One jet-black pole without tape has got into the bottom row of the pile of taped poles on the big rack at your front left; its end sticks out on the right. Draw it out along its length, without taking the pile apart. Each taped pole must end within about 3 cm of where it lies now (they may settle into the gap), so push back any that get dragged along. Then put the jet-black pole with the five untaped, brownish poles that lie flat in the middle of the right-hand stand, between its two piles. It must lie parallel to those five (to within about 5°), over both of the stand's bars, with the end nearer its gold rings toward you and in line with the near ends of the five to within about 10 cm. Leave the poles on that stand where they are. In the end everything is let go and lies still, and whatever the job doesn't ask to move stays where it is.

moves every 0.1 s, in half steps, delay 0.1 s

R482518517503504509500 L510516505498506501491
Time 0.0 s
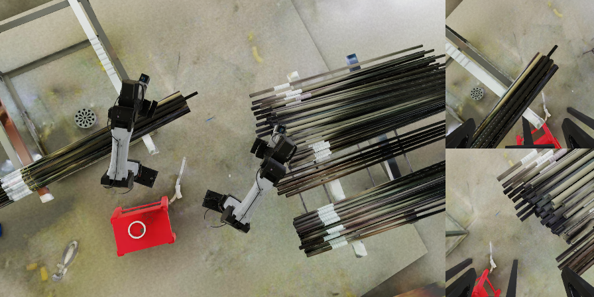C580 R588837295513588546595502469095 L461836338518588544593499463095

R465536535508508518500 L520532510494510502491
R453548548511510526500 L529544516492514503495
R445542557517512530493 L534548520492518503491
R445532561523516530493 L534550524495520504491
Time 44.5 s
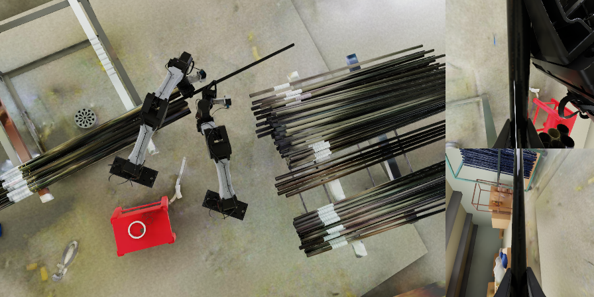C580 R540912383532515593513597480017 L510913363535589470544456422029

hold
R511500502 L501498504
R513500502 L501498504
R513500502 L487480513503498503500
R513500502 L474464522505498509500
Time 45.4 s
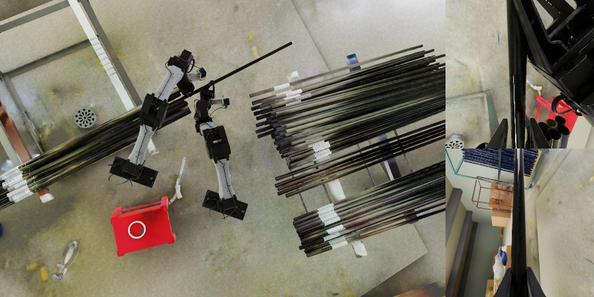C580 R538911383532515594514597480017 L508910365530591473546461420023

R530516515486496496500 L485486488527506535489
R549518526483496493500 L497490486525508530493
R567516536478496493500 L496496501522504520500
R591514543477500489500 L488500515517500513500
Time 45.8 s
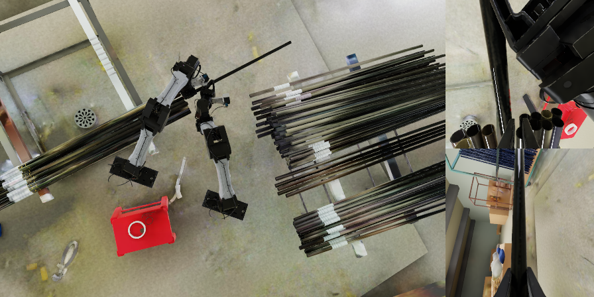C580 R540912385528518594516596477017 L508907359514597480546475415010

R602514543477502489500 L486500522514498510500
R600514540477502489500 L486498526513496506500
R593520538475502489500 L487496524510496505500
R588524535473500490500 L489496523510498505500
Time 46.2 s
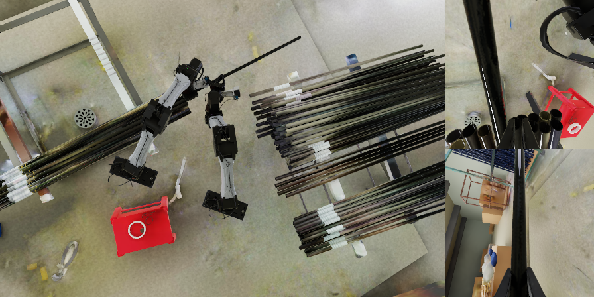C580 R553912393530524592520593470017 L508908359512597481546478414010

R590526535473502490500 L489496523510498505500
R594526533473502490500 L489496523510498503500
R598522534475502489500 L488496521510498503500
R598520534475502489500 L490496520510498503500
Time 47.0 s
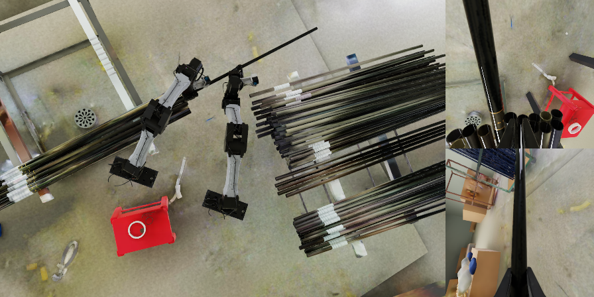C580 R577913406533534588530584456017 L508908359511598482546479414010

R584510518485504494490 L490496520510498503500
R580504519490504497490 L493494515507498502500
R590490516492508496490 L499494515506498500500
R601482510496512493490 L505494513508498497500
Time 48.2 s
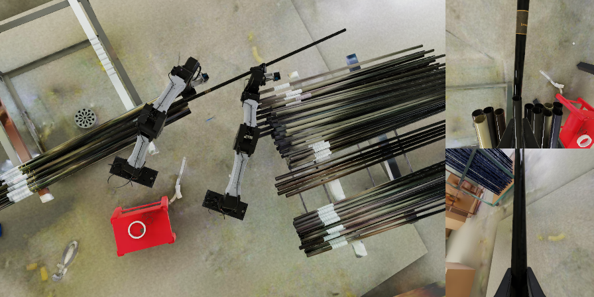C580 R609911406548540578538571440017 L505897361518598496547488413011

R606370457500526483490 L458440489509506482500
R605372454500528481490 L446444485504506482506
R618374445495530479490 L427436472502508480506
R591390456499524484490 L447448480502508482509
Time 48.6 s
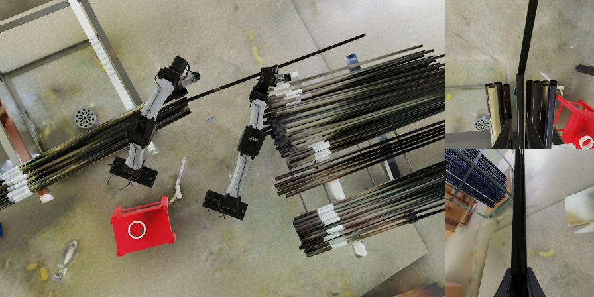C580 R621902402558539572539565434017 L494886360525597502548489413019

R600372453500526481490 L447440480504508482506
R578380463504522486490 L476470479500510487500
R585362458502524482490 L462462475499510485500
R569372466506520485490 L476476479496508489505
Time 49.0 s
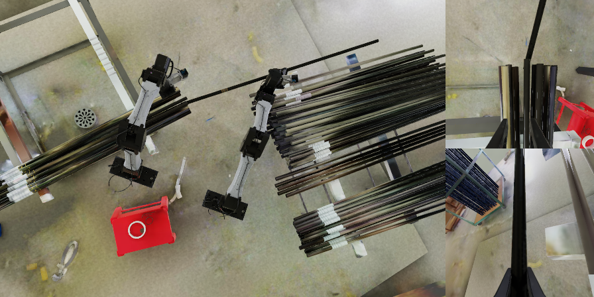C580 R631897397565538565539558428017 L485877359530595505548490413025

R569360460505520484490 L466470486501504489505
R570352451502520482490 L468468492502502489500
R559364457503518484490 L480476492501504489500
R558356455505518484490 L479474494503502490500
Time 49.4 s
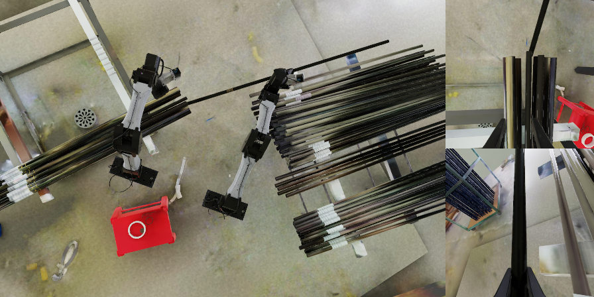C580 R636889394570537561539551424017 L478872358533594508550490414029

R553348452504516482490 L494482496501504491500
R545368457506514485490 L503488497501506491500
R543356452506514485490 L508492497500506494500
R543352445503516484490 L510494499500506494500
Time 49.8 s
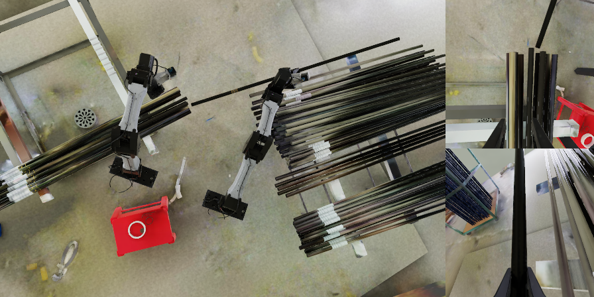C580 R639881392573533559541547422017 L476871358534594509551490414029

R538372449502514489490 L510494499500506494500
R539370436501514489490 L511494501502506493500
R542370424497514492490 L511494501502506493500
R541374416496514493490 L511494501502506493500
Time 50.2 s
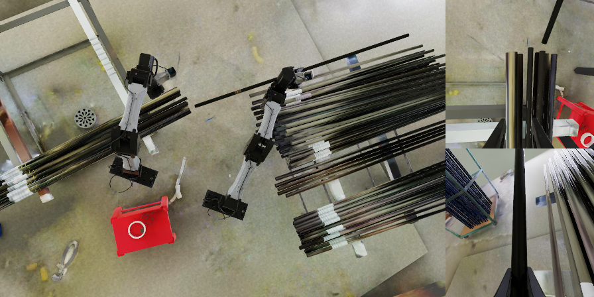C580 R642869388576532557543541420017 L476871358534594508550490414029

R545382402494514496490 L511494501502506493500
R545398390491514499490 L511494501502506493500
R541416386489512504490 L509494501501504496500
R541426386487510506490 L507496502
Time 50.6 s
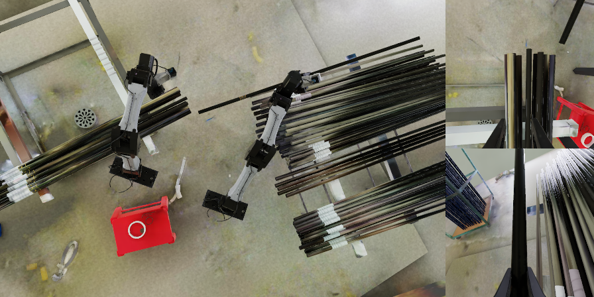C580 R646858376578534552541534416017 L477870357536593508549489413029

R537434386488508508490 L505496502
R534440383487508511490 L503496503
R526448402491506510490 L503496503
R525444405492506509490 L503496503
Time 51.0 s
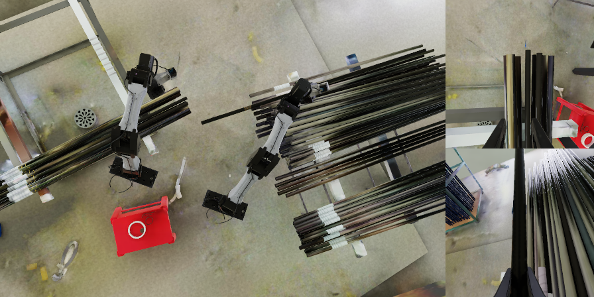C580 R651854363578542547538528412017 L477870357536593508548489413029

R523444401492506509490 L503496503
R526444390491506510490 L503496503
R523444401494508508490
R527440400496508506490
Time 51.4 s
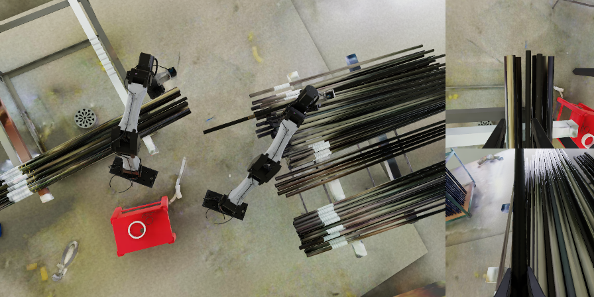C580 R655851352576548543536523410017 L477869358536593509548489413029

R525442401496508506490
R528444391494508506490 L500504500
R523448407498508505490 L500504500
R526450404499510504490 L500504500
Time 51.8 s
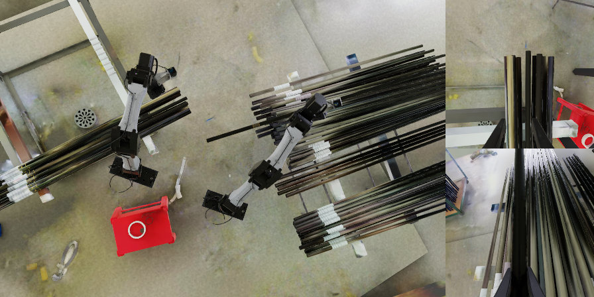C580 R660847341576552539534520408017 L477869358536593508548489413029

R528454404499508503490 L500504500
R533454393497508503490 L500504500
R525456413501508502490 L500504500
R529454412502510499490 L500504500
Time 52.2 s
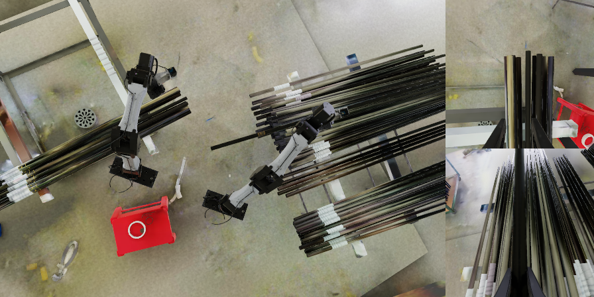C580 R665845330576555536532517407017 L477869358536593508548489413029

R529458412502510499490 L500504500
R537460403502510499490 L500504500
R545464396504512499490 L501504502
R552466391505514496490 L500504500
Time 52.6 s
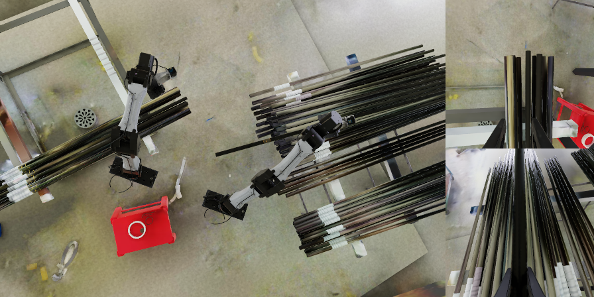C580 R672845320576556532529515406017 L477869358536593508548489413029

R549466397504514494490
R532460428508510493490 L500504500
R534458433509510490490 L500504500
R540462431511510490490 L501504502
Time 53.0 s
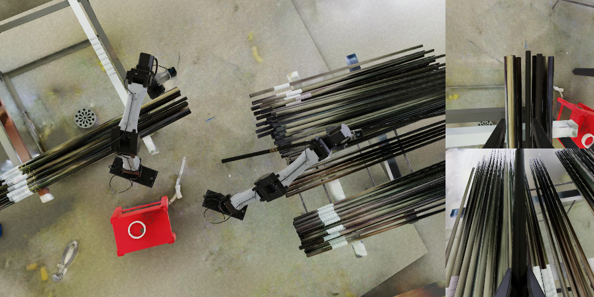C580 R679848308577558527525513404017 L477869358536593508548489413029

R549470420511512488490
R542468426509512490490
R545472428509512490490 L500504500
R546476431511512488490
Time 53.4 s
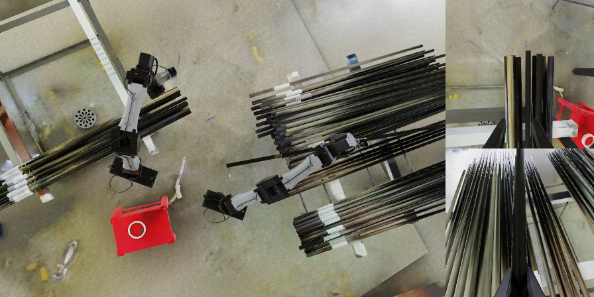C580 R686850299579557524521512403017 L477869358536593508548489413029

R555488426509512489490
R548496435508512493490
R553500431508512493490
R556514434506510494490
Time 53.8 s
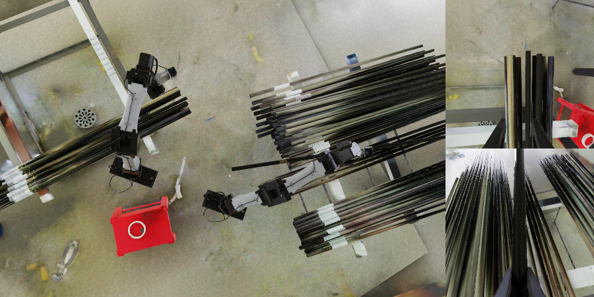C580 R693850291582554522518513402017 L477869358536593508548489413029

R563524430507510496490
R549522441505510496490
R549528441506508498490
R551526445506504498490
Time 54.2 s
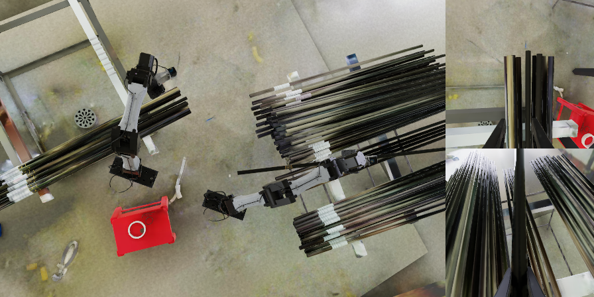C580 R700855283582553520515512402017 L477869358536593508548489413029

R557532438506502498490
R546522448506502498490
R544520449506500498490
R544514455507496496490
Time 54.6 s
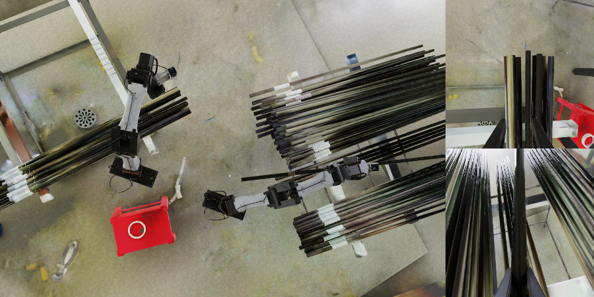C580 R706866275580557519515512402017 L477870358536593508548489413029

R550522455508494497490
R545518459508496497490
R540530457505494502490
R534534459504492505490
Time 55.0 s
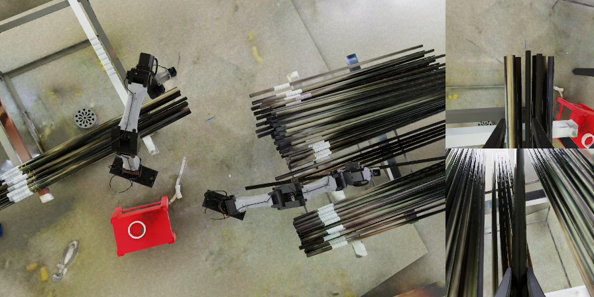C580 R711874272578559523519512403017 L477870358536593508548489413029

R535542461504488507490
R527536461504490507490
R518544460504490511490
R515540463503490514490
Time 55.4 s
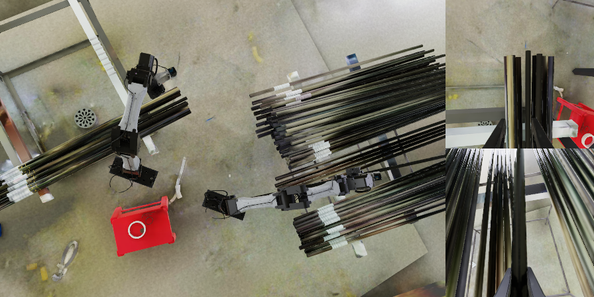C580 R716884267574562528526512404017 L477870358536593508548489413029

R514534468503490514490
R511530469503490514490
R503520472504494511490
R505514471505498509490
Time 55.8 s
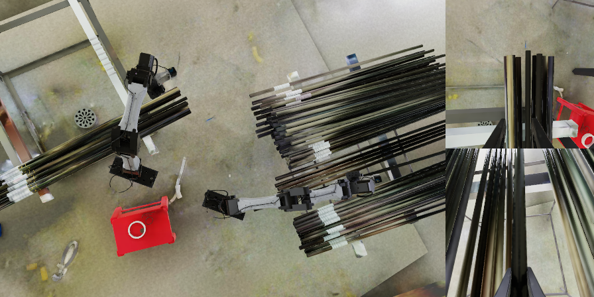C580 R719890265569565532532513406017 L477870358536593508548489413029

R509508471504500507490
R514502472506502504490
R513502470506502504490
R511504469506502504490
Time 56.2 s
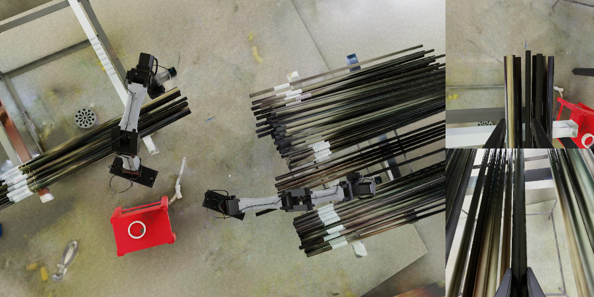C580 R720892264567566533534513407017 L477870358536593508548489413029

R512502468506504504490
R512502468506504504490
R507500472506504504490
R504496475506504504490
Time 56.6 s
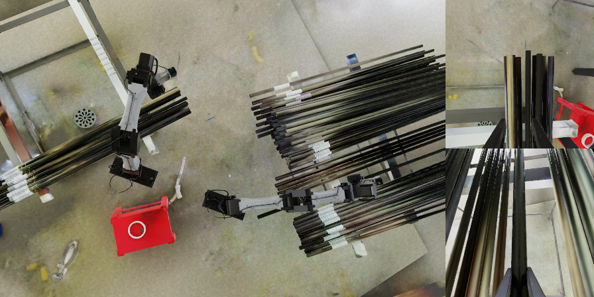C580 R723894262567566534535513407017 L477870358536593508548489413029

R500494477506504504490
R501492478506506504490
R501492478506506504490
R500492477506506504490
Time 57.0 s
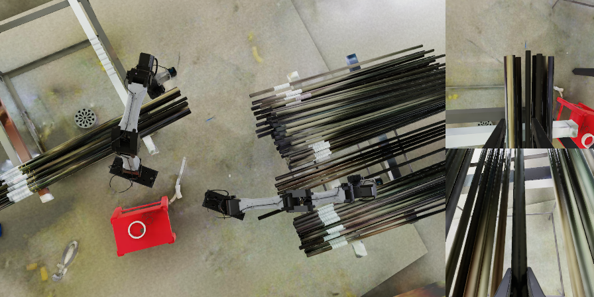C580 R723895262566566535535513407017 L477870358536593508548489413029

R500492477506506504490
R500492477506506504490
R500492477506506504490
R502492476506506504490
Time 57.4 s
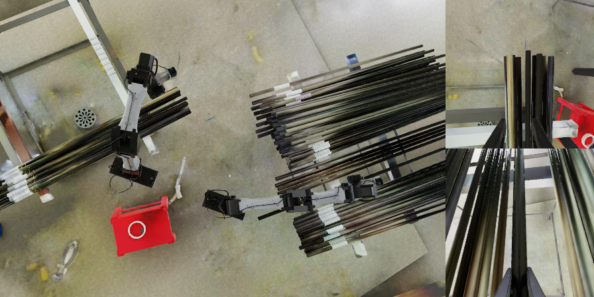C580 R722894262566567535535513407017 L477870358536593508548489413029

R502492476505506502490
R502492476505506502490
R500494477506506504490
R500494477506508504490
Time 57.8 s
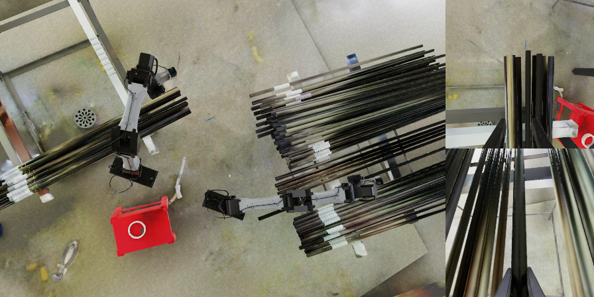C580 R723894262566567535536513407017 L477870358536593508548489413029

R500494477506508504490
R500494477506508504490
R500494477506508504490
R500494477506508504490
R501494478505506502490
R501492485505506502490
R500490494
R499490503
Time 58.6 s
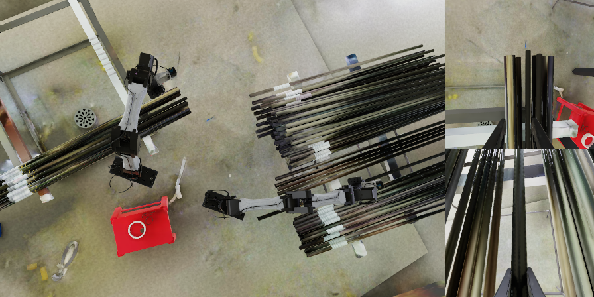C580 R723895259566567533533514407017 L477870358536593508548489413029

R499490504
R499490504
R499490504
R499490504
R501500510
R503512514504498501490
R505534520503498503490
R508556525504498505490
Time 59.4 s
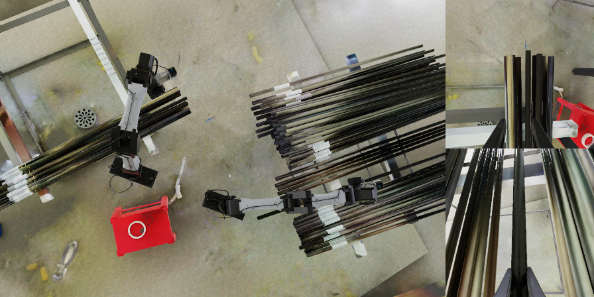C580 R723896259566568534532515407017 L477870358536593508548489413029

R510570528504498507490
R508570531504496507490
R507554532505496502490
R506536530
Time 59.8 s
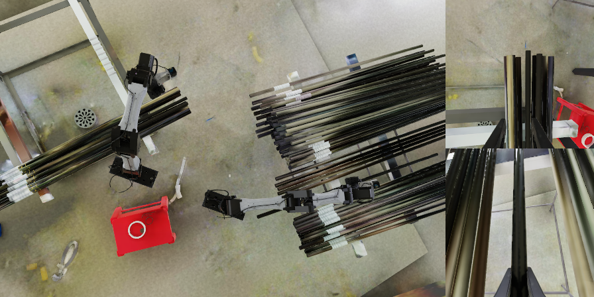C580 R724908261562571535532518407017 L477870358536593508548489413029

R508524523
R511522520
R508516518
R505512515
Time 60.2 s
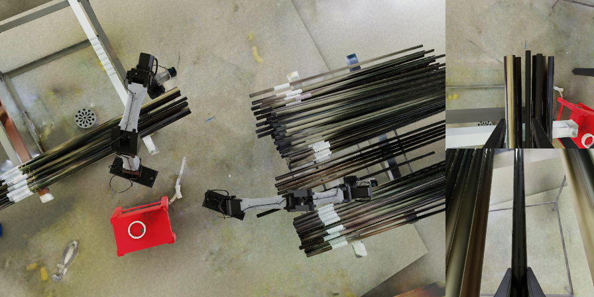C580 R725911262562570535532518407017 L477870358536593508548489413029

R503508514502498499514
R501510515502498499506
R501510515
R499510515
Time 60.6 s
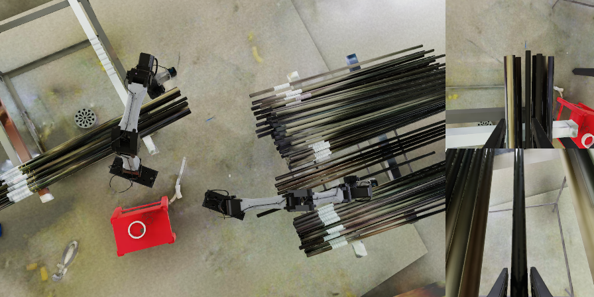C580 R725911262563569536532518407023 L477870358536593508548489413029

R501510515
R499510515
R499508515
R477502506
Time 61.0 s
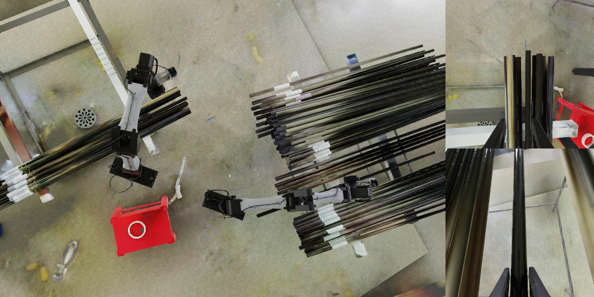C580 R725911262563569536532518407023 L477870358536593508548489413029

R455496498
R434488491
R432466485
R437468483502498493500
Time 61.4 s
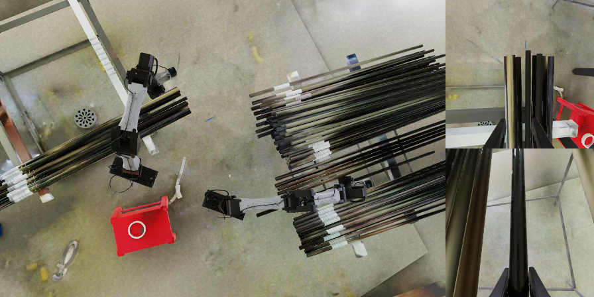C580 R715914261560572536532520407023 L477870358536593508548489413029

R441472482501498491500
R451480481500500494500
R457490481
R471494484
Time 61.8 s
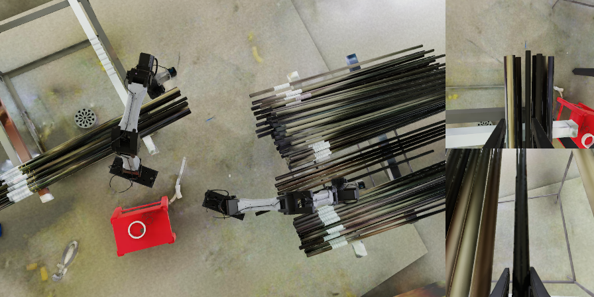C580 R708912260562569537533520408023 L477870358536593508548489413029

R479498488
R482500489499500504490
R482500489498500505490
R482500491498500505494
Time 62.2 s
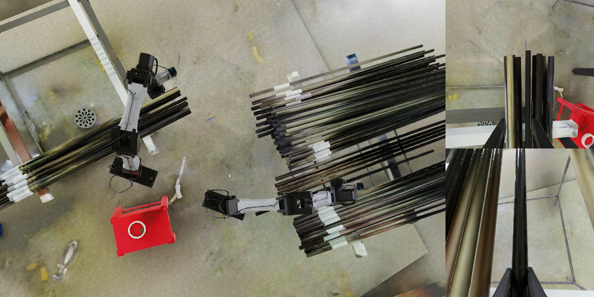C580 R708911259563568537533520408018 L477870358536593508548489413029

R483500493
R483500493
R483498493
R492500496498500505506
R502500499
R524500509
R546502516
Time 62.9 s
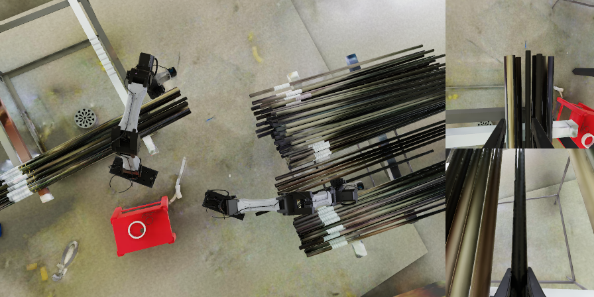C580 R708911259563568537533520408017 L477870358536593508548489413029

R558508520
R553516520
R546520524496500508500
R541520528496500508500
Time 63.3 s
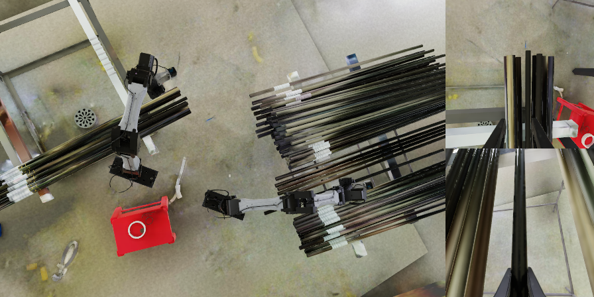C580 R721909260565566537534519408017 L477870358536593508548489413029

R528520526497500510500
R513522521497502510500
R498522511498502511500
R489520506497502510500
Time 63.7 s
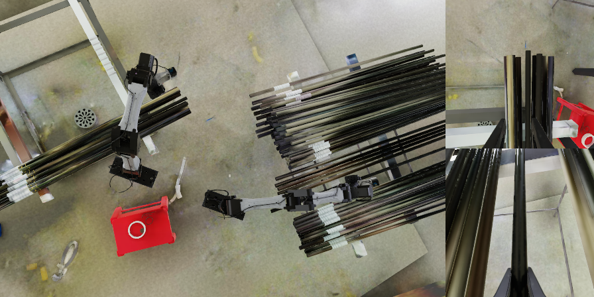C580 R726910263564567537534519408017 L477870358536593508548489413029

R491516505498502507500
R496512506
R496510506499502503514
R498508505499502503506
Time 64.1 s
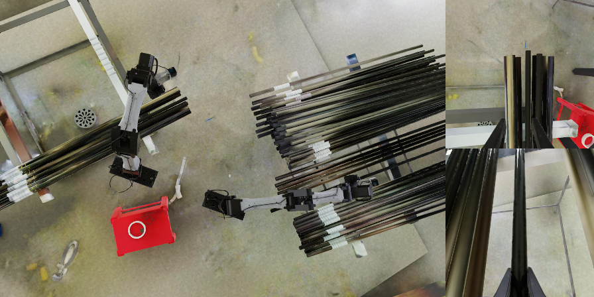C580 R726911263563569537533519408021 L477870358536593508548489413029

R498508505
R498508507
R498508507
R498508505
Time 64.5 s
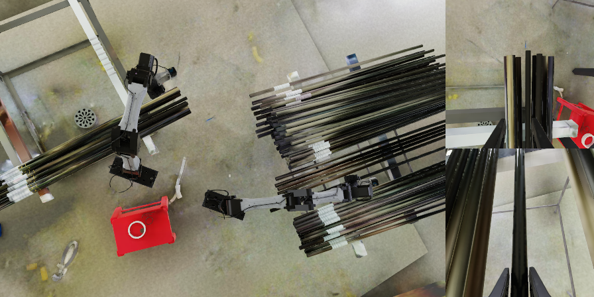C580 R726910263563568537533519408024 L477870358536593508548489413029

R496512506
R491504503
R488492502
R482468496
R477440493
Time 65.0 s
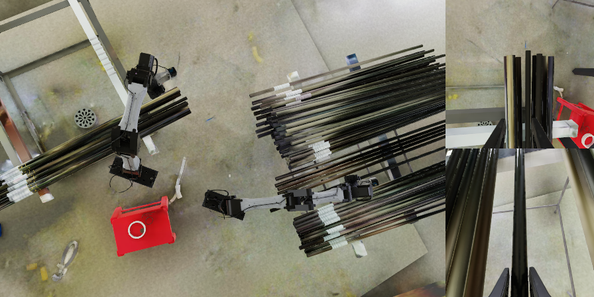C580 R725912263562569537533520408024 L477870358536593508548489413029

R465400491
R461362490500500494500
R447340493499500490509
R437338496501500489509
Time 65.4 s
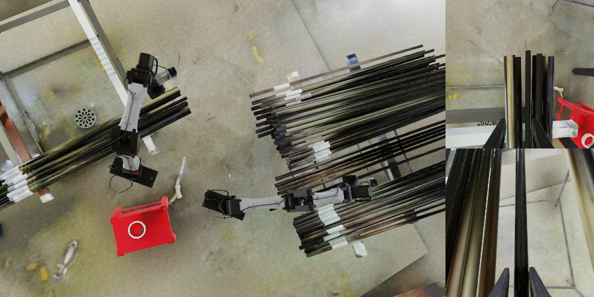C580 R718901262560571537532520408027 L477870358536593508548489413029

R427348496500500494512
R422358495500500494507
R418368494499500498511
R411376494498500501507
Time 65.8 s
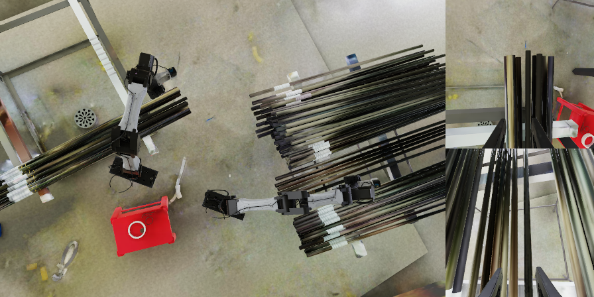C580 R708879261562569537533519408041 L477870358536593508548489413029

R435414495
R456452496
R473488496
R480508498498500507500
